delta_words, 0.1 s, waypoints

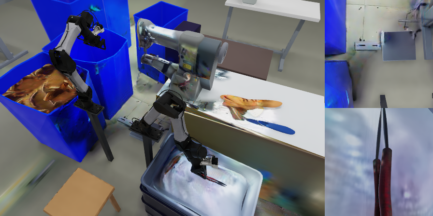R 232 1065 446, 50 71 -50, -33 -38 -87, 16. L -423 715 1185, 24 88 41, 88 -2 -47, 92. Camera 1021, 0 75 66, 100 0 0

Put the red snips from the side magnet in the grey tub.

R right 3 down 8 near 6 tipnear 1 cw 1 tipright 3 close 7
